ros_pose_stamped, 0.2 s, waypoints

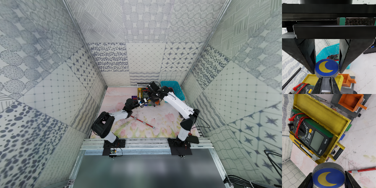R 348 -45 266, 48 15 -86, -76 -41 -50, 45. L 335 -9 257, 44 -90 7, -76 -41 -50, 13. Camera -113 57 887, 63 -1 -77, -1 -100 0
right_pose: {position: {x: 0.3478, y: -0.0447, z: 0.2660}, orientation: {x: -0.823, y: 0.505, z: -0.171, w: 0.197}}
right_gripper: {position: 0.0451}
left_pose: {position: {x: 0.3346, y: -0.0090, z: 0.2566}, orientation: {x: 0.465, y: -0.499, z: 0.700, w: 0.213}}
left_gripper: {position: 0.0133}

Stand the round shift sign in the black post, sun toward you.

right_pose: {position: {x: 0.3484, y: -0.0451, z: 0.2661}, orientation: {x: -0.820, y: 0.507, z: -0.172, w: 0.202}}
right_gripper: {position: 0.0345}
left_pose: {position: {x: 0.3337, y: -0.0094, z: 0.2560}, orientation: {x: 0.463, y: -0.500, z: 0.699, w: 0.216}}
left_gripper: {position: 0.0035}
